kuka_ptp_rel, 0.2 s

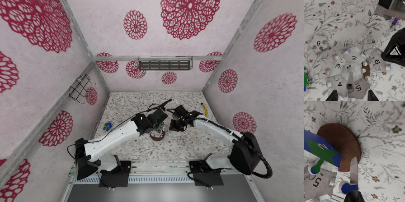R joints 31 86 60 -48 -22 41, 231 -87 111, 3 44 -90, -9 -89 -44, 8. L joints -57 85 79 -54 -12 -21, 226 16 218, 46 -30 -84, -54 -84 1, 37. Camera -56 59 799, 64 0 -77, 0 -100 0

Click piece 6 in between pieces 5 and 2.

R: GRIP(0.0)
L: PTP_REL {A1 0.07, A2 0.74, A3 -0.43, A4 1.12, A5 0.03, A6 0.07}
L: GRIP(36.2)
